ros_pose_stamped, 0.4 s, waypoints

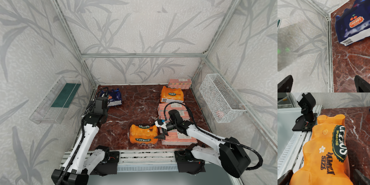R 142 -51 150, -13 92 -38, 99 10 -9, 92. L 284 356 275, 70 49 -52, 1 -73 -69, 92. Camera -116 57 901, 64 0 -77, -1 -100 -1
right_pose: {position: {x: 0.1425, y: -0.0509, z: 0.1496}, orientation: {x: -0.574, y: -0.600, z: -0.345, w: 0.438}}
right_gripper: {position: 0.0921}
left_pose: {position: {x: 0.2841, y: 0.3559, z: 0.2752}, orientation: {x: -0.860, y: 0.137, z: -0.353, w: 0.342}}
left_gripper: {position: 0.0924}

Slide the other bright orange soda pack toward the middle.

right_pose: {position: {x: 0.1631, y: -0.0887, z: 0.1906}, orientation: {x: -0.595, y: -0.597, z: -0.350, w: 0.408}}
right_gripper: {position: 0.0928}
left_pose: {position: {x: 0.2842, y: 0.3557, z: 0.2750}, orientation: {x: -0.860, y: 0.137, z: -0.353, w: 0.342}}
left_gripper: {position: 0.0928}
